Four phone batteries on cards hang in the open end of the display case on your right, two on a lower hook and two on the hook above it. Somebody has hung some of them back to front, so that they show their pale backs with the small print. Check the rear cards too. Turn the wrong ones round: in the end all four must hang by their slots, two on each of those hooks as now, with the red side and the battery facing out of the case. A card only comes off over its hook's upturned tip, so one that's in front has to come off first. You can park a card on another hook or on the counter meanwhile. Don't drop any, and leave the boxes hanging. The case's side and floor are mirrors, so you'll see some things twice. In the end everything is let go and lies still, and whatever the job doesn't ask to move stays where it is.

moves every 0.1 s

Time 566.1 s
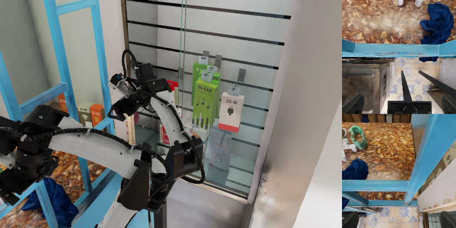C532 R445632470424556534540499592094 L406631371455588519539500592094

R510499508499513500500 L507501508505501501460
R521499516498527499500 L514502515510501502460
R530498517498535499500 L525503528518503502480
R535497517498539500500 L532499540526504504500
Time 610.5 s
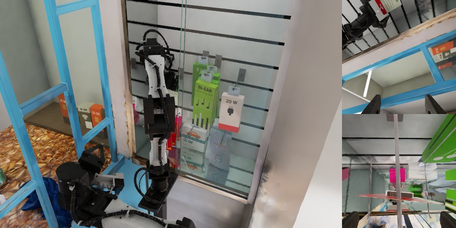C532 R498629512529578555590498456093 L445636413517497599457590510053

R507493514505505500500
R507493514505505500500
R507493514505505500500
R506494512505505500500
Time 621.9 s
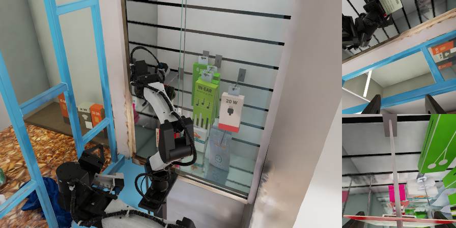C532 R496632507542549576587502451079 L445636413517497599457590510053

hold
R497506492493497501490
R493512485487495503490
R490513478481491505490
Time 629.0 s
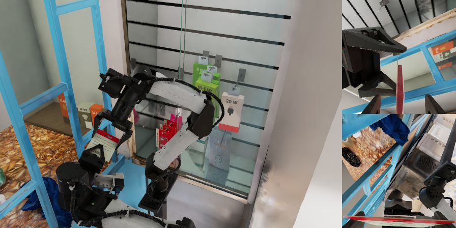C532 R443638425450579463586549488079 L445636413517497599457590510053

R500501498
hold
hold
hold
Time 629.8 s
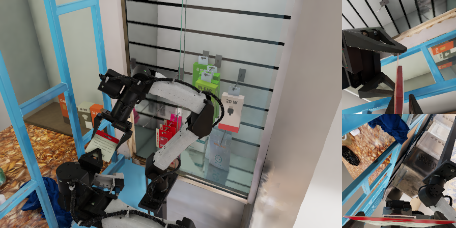C532 R443639424451579462587548488079 L445636413517497599457589510011

L500500500500500500485
L500501500500500500494
L500501500500500500494
L500501500500500500494
R501498500500500501516
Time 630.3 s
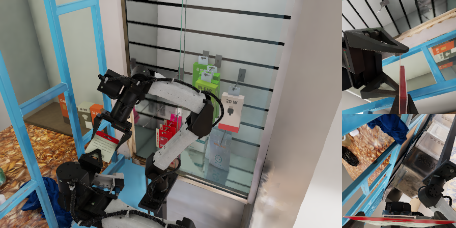C532 R443639424452579462587548488081 L445636413517497598456589511007

R501498500500500501516
R501498500500500501512
hold
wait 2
L497507501500500498494
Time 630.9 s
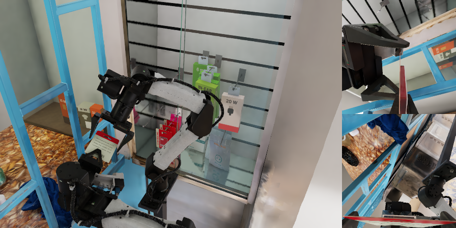C532 R443639424452579462587548489093 L445636413517497598456589511007

L493514502500500496494
L490520502498500485494
L489519502496501475494
L490515502493501457494
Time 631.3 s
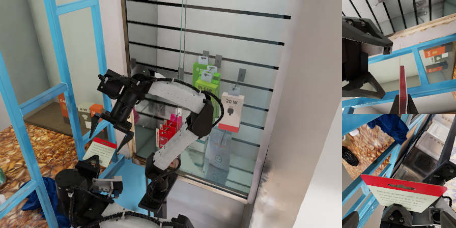C532 R443639424452579462587548489093 L443643414516497599468595508007

L491512502491502441494
L496507501489503429494
L497503500488503421494
L499499499487504417494
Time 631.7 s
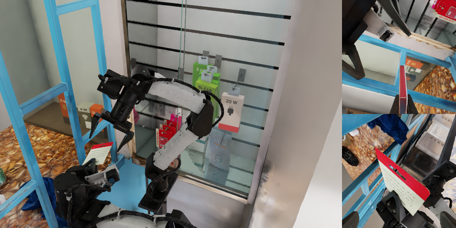C532 R443639424452579462587548489093 L440646415514497599539592497007

L500499499487504414494
L501500499486504411494
L502500499486505411494
L502499499486505410494
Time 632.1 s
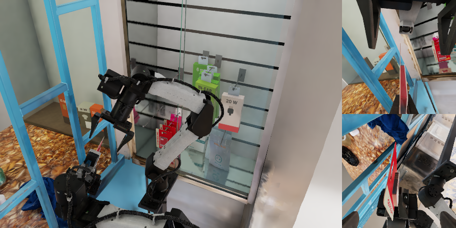C532 R443639424452579462587548489093 L438645415514496599595530488007

L502499499485505410494
L503499499485505411494
L503498499485505411494
L504495499487504418494
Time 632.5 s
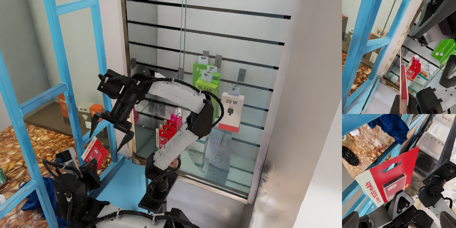C532 R443639424451579462587548489093 L438646415514497599589456486007

L506491499488504426494
L506491499492503450494
L505490499496503471494
L504489499499502488494
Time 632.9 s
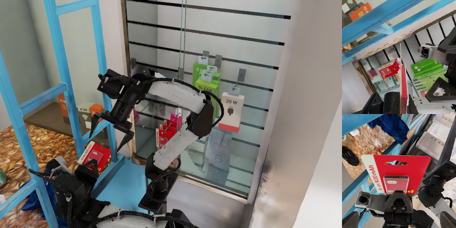C532 R443639424451579462587548489093 L438648415514498599546412492007

L504488499500502496494
L504488499
L504488499501501503494
L504490499501501504494
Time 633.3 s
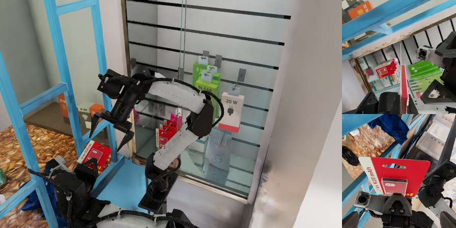C532 R443639424451579462587548489093 L438646415514498599541409492007

L503494499501501503494
L502498499
hold
hold
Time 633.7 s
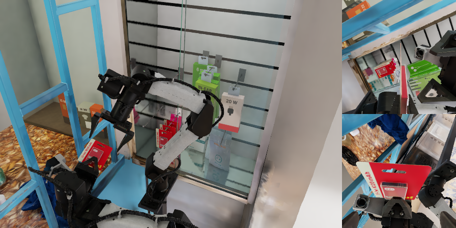C532 R443639424451579462587548489093 L439645415515498599542410492007

hold
hold
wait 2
L503496500501500502494
L507493500501499503494
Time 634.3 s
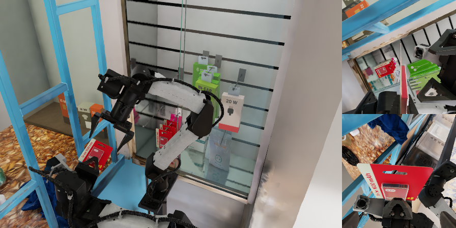C532 R443639424451579462587548489093 L439644414515497599543410491007

L510489500502498504494
L510488500502497503494
L504491501501495501494
L499494501500494498494
